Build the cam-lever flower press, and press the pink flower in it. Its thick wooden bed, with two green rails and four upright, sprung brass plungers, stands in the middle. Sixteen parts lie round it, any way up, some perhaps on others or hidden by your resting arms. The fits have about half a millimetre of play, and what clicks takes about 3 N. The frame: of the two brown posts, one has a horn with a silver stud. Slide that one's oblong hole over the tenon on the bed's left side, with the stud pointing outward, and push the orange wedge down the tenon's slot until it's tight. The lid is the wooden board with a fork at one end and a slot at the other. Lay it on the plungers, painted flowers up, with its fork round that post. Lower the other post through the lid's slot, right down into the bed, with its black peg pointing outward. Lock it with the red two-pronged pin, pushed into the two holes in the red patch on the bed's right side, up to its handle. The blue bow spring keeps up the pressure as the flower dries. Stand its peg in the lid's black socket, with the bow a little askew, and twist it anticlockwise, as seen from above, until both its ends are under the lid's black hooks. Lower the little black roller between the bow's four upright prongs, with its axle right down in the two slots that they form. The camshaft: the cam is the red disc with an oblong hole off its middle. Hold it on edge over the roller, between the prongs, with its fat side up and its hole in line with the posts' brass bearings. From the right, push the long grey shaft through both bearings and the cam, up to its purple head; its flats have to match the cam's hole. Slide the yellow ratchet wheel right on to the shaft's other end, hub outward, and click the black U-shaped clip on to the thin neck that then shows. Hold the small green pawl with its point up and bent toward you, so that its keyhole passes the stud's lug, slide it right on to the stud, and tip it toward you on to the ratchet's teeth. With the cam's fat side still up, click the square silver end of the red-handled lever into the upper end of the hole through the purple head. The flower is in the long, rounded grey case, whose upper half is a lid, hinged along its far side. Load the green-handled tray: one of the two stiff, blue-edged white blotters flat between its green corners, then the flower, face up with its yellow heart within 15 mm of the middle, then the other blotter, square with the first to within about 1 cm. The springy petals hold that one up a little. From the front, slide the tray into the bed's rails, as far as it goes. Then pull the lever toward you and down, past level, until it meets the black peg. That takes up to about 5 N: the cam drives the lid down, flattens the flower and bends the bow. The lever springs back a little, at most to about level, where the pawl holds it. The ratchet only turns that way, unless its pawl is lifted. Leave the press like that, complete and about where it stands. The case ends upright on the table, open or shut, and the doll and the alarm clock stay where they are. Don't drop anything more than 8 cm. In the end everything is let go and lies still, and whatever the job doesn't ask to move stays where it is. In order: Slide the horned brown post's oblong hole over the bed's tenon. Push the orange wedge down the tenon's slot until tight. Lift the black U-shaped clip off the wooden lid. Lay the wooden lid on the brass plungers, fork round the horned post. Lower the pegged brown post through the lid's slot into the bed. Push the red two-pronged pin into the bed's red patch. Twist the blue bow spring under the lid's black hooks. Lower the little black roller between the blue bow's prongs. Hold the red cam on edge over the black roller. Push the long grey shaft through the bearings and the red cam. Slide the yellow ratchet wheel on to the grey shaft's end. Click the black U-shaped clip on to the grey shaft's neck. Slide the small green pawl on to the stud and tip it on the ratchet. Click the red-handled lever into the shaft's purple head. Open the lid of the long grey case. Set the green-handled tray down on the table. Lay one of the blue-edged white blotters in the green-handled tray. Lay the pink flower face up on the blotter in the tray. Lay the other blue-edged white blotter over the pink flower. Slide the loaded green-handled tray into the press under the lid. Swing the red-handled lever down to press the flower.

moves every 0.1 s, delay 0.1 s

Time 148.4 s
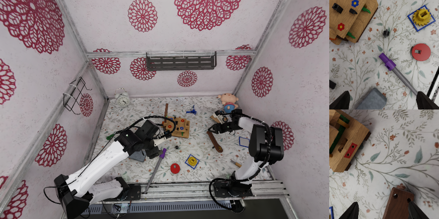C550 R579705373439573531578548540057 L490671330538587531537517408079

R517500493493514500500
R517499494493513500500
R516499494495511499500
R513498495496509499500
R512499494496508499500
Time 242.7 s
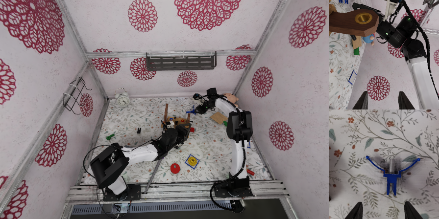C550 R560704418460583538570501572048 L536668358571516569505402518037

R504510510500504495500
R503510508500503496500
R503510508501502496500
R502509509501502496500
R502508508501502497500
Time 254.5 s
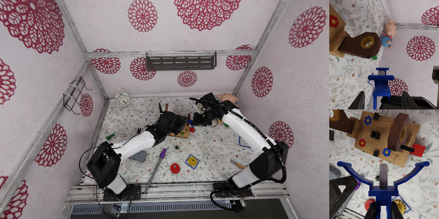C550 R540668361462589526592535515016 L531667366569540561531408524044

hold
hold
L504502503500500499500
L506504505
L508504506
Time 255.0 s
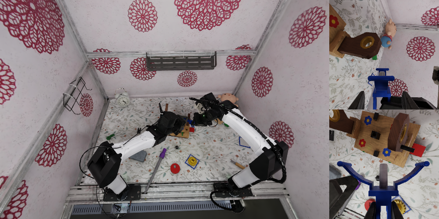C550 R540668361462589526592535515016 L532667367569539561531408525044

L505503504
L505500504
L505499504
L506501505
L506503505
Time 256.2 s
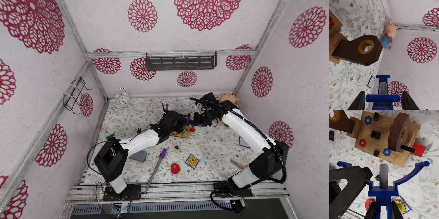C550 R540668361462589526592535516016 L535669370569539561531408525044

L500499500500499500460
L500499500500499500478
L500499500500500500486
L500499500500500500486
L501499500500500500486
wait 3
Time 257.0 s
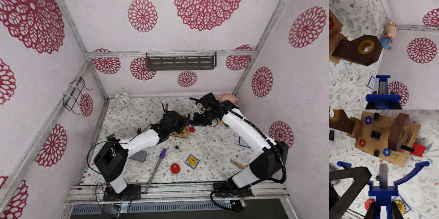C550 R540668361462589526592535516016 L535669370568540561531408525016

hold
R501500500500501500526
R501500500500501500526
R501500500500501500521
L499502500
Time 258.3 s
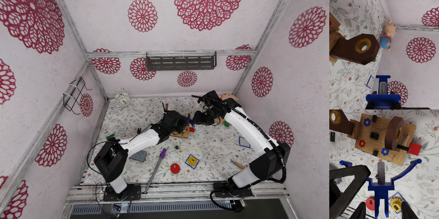C550 R542663361463589527593535513040 L535668370569539561530408525016

R503490492 L499503499
R502490494 L500502499
R501489496
R501489497
R501490498
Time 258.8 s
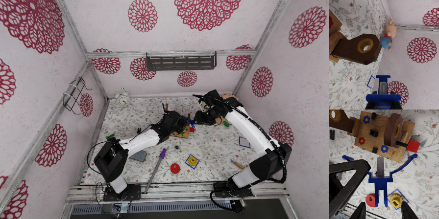C550 R543662360463589525593535514040 L535669370568540561531408525016

R501492498
R500496499
hold
hold
hold
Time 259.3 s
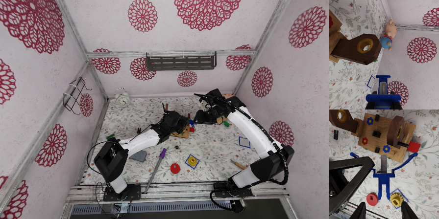C550 R543660359462589526592535515040 L535669370568540561531408525016

hold
R498501500503498501515 L498503501496501502490
R496501499507495501515 L497506502492502503490
R495501498513491502508 L495510500485503506490
R495501498517489502500 L492511500479504507490
R494500499521487502500 L488512496475504508490
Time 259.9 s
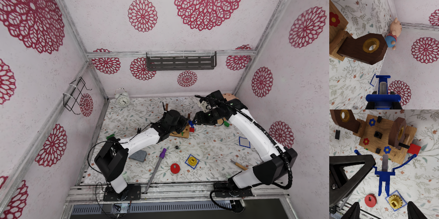C550 R544660357460586531591535523055 L534671371568547556534412533016

R491499501523486502500 L485516489472504509490
R489500502525485502500 L482521482469504510490
R488500503526485501500 L479523477468505511490
R486500501526485501500 L475522473467504510490
R483500500527485501500 L472520469467503510490
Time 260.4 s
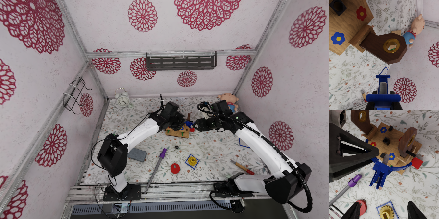C550 R542662354451575544584527547055 L529674368565567536543429555016

R481501498527485501500 L470517465466503510490
R479501496527486501500 L470515463466503509490
R477502494527486502500 L468512460466502508490
R475502491527486503500 L466511457465501508490
R473502487526487504500 L466508454465501508490
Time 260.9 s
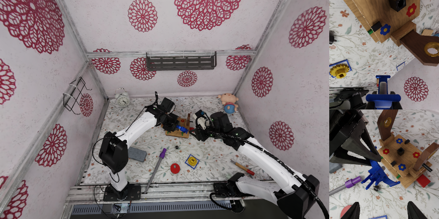C550 R536666347440561552571512569055 L519678359559580509549455575016

R472501485526487504500 L468504454466501507490
R480497492520492504500 L477502463474501505490
R483497494518494505500 L482500468479501504490
R485497494515495505500 L486498474483501502490
R485501489514494505500 L487497478484501502490
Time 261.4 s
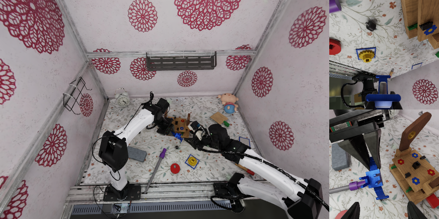C550 R528668340430548553559498580055 L512679349555583489550478584016

R487500490512495505500 L488496481486501502490
R491498496510498504500 L491496483488501502490
R493498497508499504500 L493496485490501501490
R494499498507499504500 L494497487492501501490
R494501496506499503500 L495497489493500501490
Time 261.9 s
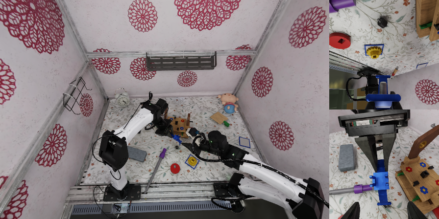C550 R525669336425540552554493584055 L510679347554582484551484585016

R494502495506499503500 L495497490493500501490
R494501495506498503500 L495497491493500501490
R495502495505499503500 L495497492494500501490
R496501498504500503500 L496498493495500501490
R497500499503500502500 L497500494497500501490
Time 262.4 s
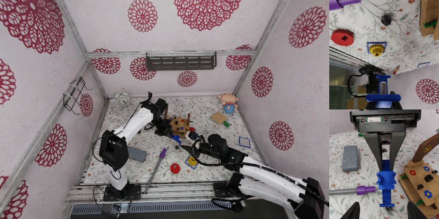C550 R523670333422537550550490586055 L509678345554582480550487585016

R499500501503501502500 L499500497
R499501502502501502500
R499501502502501502500
R499502501
R500502501
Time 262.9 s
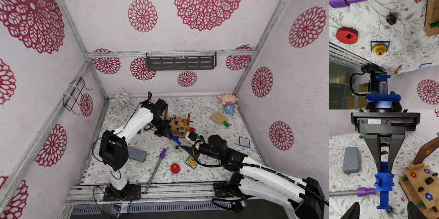C550 R522670333422535551551489586055 L508678344553582479551489586016

hold
hold
hold
hold
hold
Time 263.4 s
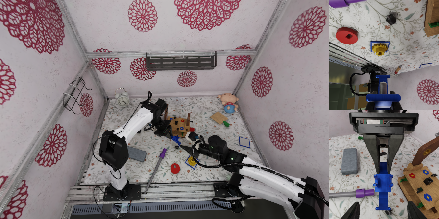C550 R522669333422534552551488585055 L509678344553582479551489586016

hold
R496504503
R492506506499500501500
R488508508
R486508508
R485504508
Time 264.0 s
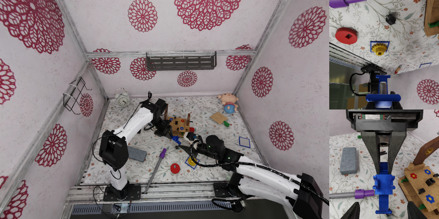C550 R520672335422535551551489585055 L509678344554582479551489586016

R485502509
R489499508
R490497508
R489494508501501503500
R489495508
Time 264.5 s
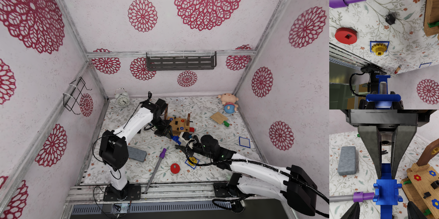C550 R516676337422536551551488585055 L509678344554582479551489586016

R491494507
R491491507501500503500
R490490507501500503500
R488491508
R488491508
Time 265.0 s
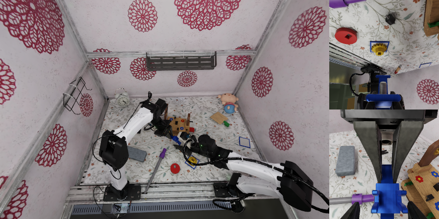C550 R514678339422536551551488586055 L509678344554582479551489586016

R491490507501500503500
R493489505501500503500
R494489504501500503500
R495489504
R495490504
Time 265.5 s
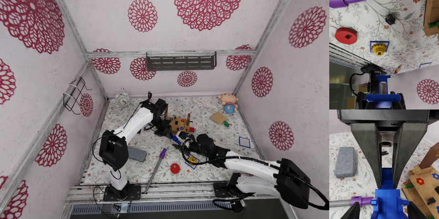C550 R513677339422535551550488586055 L509678344554582479551489586016

R495491504
R496492503
R498496502
hold
hold
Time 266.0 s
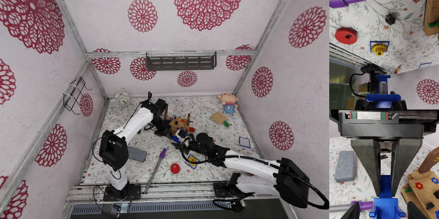C550 R511675340421534551551489585055 L509678344554582479551489586016

hold
R501500500500501500460
R500500500500501500460
R501500500500501500464
R500500499500500500474
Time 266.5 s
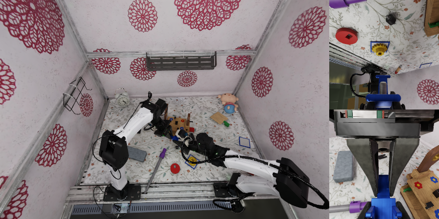C550 R512675341422534552552489585027 L509678344553582479551489585016

R500500499500499500474
R500500499500500500474
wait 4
L500500500500500499526
L500500500500500499526
L500500500500500500521
L499501498
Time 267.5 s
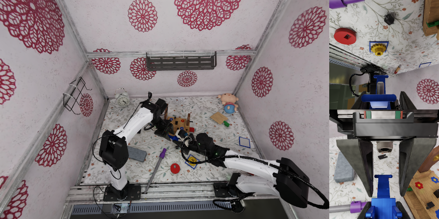C550 R511675340421534552551489585027 L509678345554582480551488585040

L499501498
L499501498
L499501498
L494494500
L489486502
L485480505
L482478506
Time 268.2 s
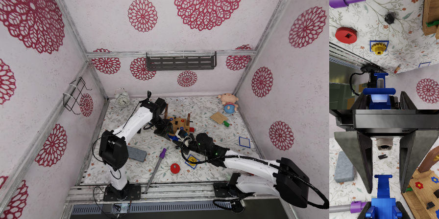C550 R511675340421534552551489585027 L507674346554582481550487586041

L486487501
L492495497497502501500
L496500495497502501500
L498501497
L499500498
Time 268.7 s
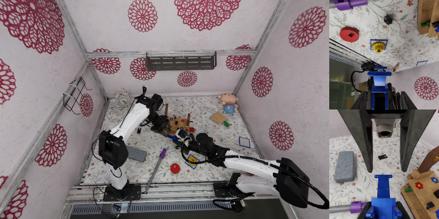C550 R511675340421534552551489585027 L504671347553582480550489586041

hold
hold
hold
hold
hold
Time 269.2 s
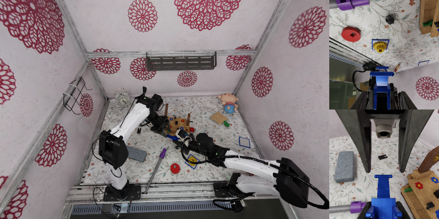C550 R511675340421534552551489585027 L504671346553582479551489585041

hold
R500500505497503499490 L495499504504501499500
R499500510494506499490 L490499507507503498500
R499498518490511499490 L482498512513505498500
R498496526486516499490 L476498514518507498500
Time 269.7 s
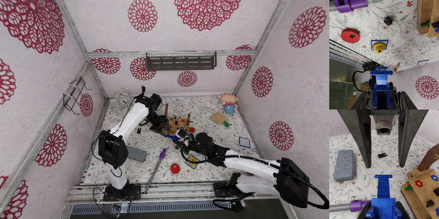C550 R511675342423536553554491584027 L502671348554582481552486584041

R499498529484519498490 L472497514523510498500
R502502529482522497490 L469494514527511499500
R506505528482524497490 L468494515529512500500
R509507528482525496490 L468495516529512502500
R511507527483526496490 L468496516529513504500
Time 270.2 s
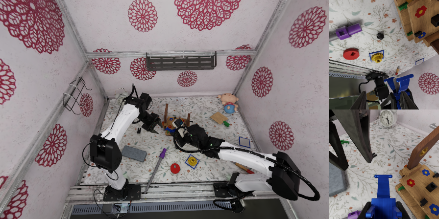C550 R509671351437547562571504570027 L490671353555583496559465573041

R512507526484526496490 L467497516529513505500
R514507526485527496490 L466497514529513507500
R515508525485527496490 L465497513529513508500
R516509525486528495490 L466496513529513509500
R516510525487529495490 L467496513528512510500
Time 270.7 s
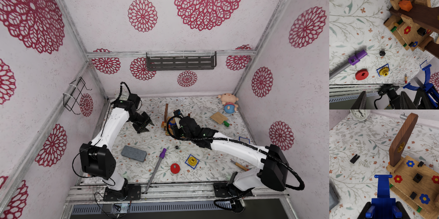C550 R510669361457559568588511546027 L477671357552585512569450552041

R517512525488529495490 L471497512525511509500
R518513524489529494490 L476497510522510509500
R518515524490530494490 L485497508517507507500
R518516524491530494490 L492497507512505505500
R518519524492530493490 L496496506509503504500
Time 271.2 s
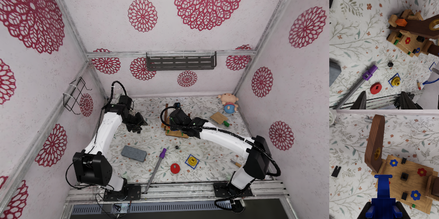C550 R511670371481569570598512515027 L469671359548585523577447535041

R519522524493531492490 L496497505507501503500
R519525524495531491490 L496497505507500503500
R520527524496531491490 L497497504506500502500
R523528522497530490490 L497497503505500502500
R524526520498528490490 L498497502504500501500
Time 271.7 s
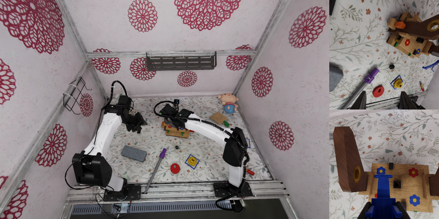C550 R512677381507573568598508482027 L468670360546585526579447532041

R523520513499522491490 L499499501
R521519508500518491490
R519518505500514491490
R516517505501512492490
R515517505500510492490
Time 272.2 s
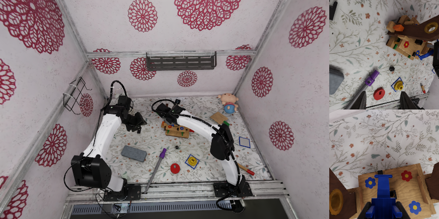C550 R515683386522573564593504463027 L468670360546584528579447531041

R514516504500508493490
R513514504501506493490
R512515503501505493490
R512517503500505493490
R512519502500504493490
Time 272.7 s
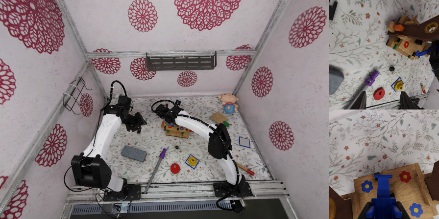C550 R516684386525573564591505459027 L468670360546584528579447531041

R512518502499504493490
R512517501499504492490
R511513502500503493490
R511513502499503493490
R510513502499503493490
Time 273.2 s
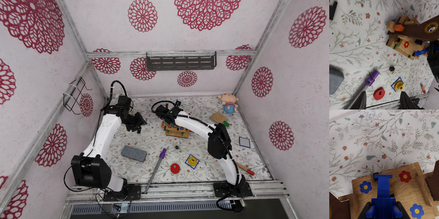C550 R516686386526572564591505458027 L468670360546584528579447531041

R511512501499503493490
R510511501499503493490
R507506500500502495490
R505502499
R502499499
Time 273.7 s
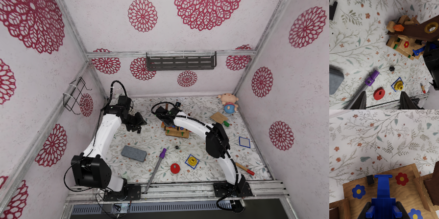C550 R518689387532571563590499456027 L468670360546584528579447531041

hold
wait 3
R500500498
R500500498
R500499498
R499497499
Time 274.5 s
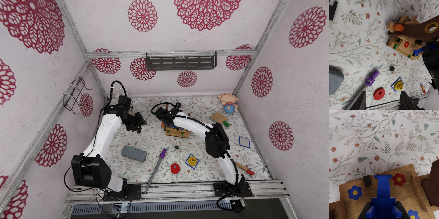C550 R519690387533571563590498456027 L468670360546584528579447531041

R499498500
R499499500
R499500500
R498501500
R498503499
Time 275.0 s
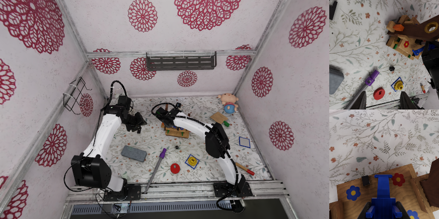C550 R519691387533570563589498455027 L468670360546584528579447531041

R498503499
R498504499
R499503498
R499502499
hold
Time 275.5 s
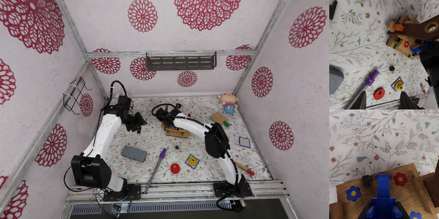C550 R519693387533570563589498455027 L468670360546584528579447531041

hold
R499498499
R499498499
R499498499
R499498499
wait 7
R500502500499499500490
R500505500
R499505500
R499506500
R499507500
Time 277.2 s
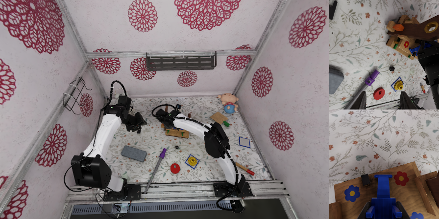C550 R519694387533570563589498455027 L468670360546584528579447531041

R499507500
R499505500
R499503500
R500503500
R500503500
R500503500
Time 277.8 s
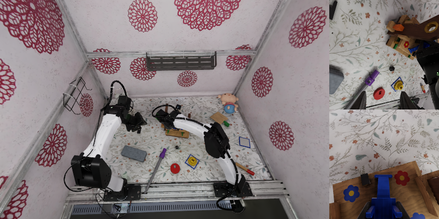C550 R519695387532570563589499455027 L468670360546584528579447531041

R499503500
R499503500
R499503500
R500503500
R500503500
R500503500
R500503499
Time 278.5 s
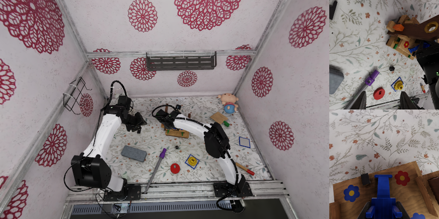C550 R519695387532570563590499456027 L468670360546584528579447531041

R500503499
R500503499
R500503500
R500503500
R500502499
R500502499
R500502500
R500502500
R500502500
R499502500
R500502500
R500502500
hold
R500502500499497500490
R501501501499494500490
R501500501500491500490
R499497500500488501490
R498496500499488501490
R498496501499487500490
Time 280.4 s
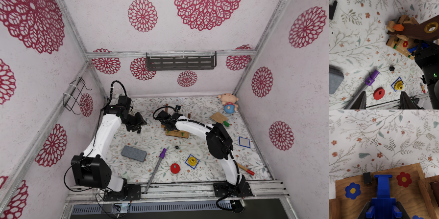C550 R519696387526570567594499465027 L468670360546584528579447531041

R498496501499487500490
R498496501499487500490
R498495501499487500490
R498495501499487500490
R498495500500490500490
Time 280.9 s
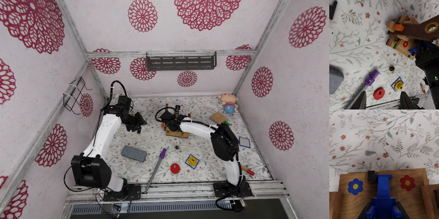C550 R519696387516570569598498479027 L468670360546584528579447531041

R498495500500494501490
R499496500500496500490
R500497499
R500497500
R500496499
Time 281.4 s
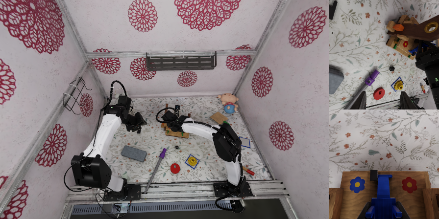C550 R518696387513570570599498483027 L468670360546584528579447531041

R501496499
R501496499
R500497499
R500498499
R500498499
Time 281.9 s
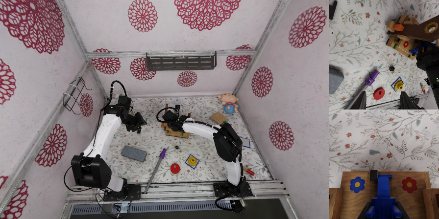C550 R518696387512571570599499484027 L468670360546584528579447531041

R501498499
R501498500
R501498500
R501498500
R501498500
R501498501
R500498500
R500498500
R500498500
R501498501
R501498501
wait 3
R500498500500500500526
R500498500500500500526
R500498501500501501522
R498497503502503504500
R496497504503503504500
R496497504503503504500
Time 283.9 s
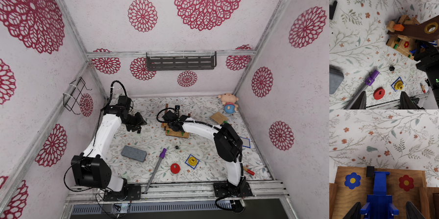C550 R520696386514572568599494487051 L468670360546584528579447531041

R494491497502502504500
R493486490502502504500
R493479483502501503500
R492474477
R495475477
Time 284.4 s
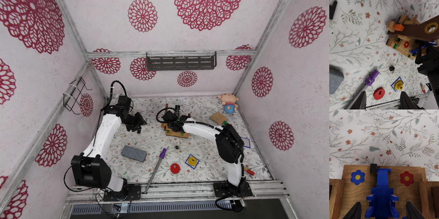C550 R517691382511571569599499486051 L468670360546584528579447531041

R498479479
R501487488
R502492494
R500502491501499499512
R496510484501496499512
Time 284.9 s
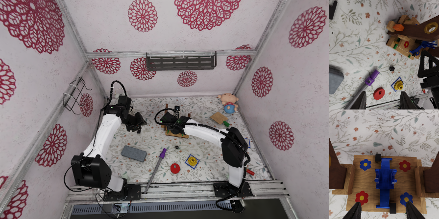C550 R516687377510572569599499487056 L468670360546584528579447531041

R494519474501492499507
R491525468501489499500
R491523472502489500500
R491521473502488501500
R491521473503488503500
